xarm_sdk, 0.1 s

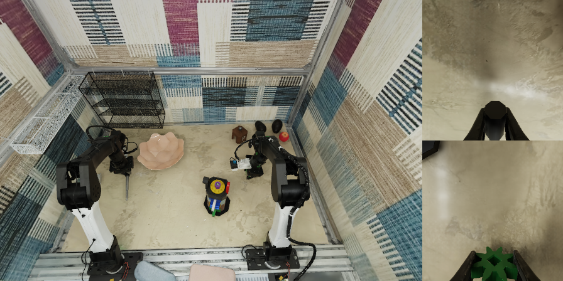R 356 -254 46, -1 25 -97, 100 5 0, 42. L 380 341 47, 2 3 -100, 21 -98 -3, 20. Camera -132 -73 893, 64 -1 -77, -3 -100 -1
right.set_servo_cartesian([356.0, -254.4, 45.9, 179.9, -14.7, 93.0])
right.set_gripper_position(386)
left.set_servo_cartesian([380.4, 341.5, 46.7, -178.5, -1.5, 12.2])
left.set_gripper_position(183)

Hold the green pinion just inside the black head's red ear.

right.set_servo_cartesian([352.7, -254.4, 55.9, 180.1, -14.8, 92.9])
right.set_gripper_position(300)
left.set_servo_cartesian([380.4, 341.5, 47.0, -178.5, -1.6, 12.2])
left.set_gripper_position(65)
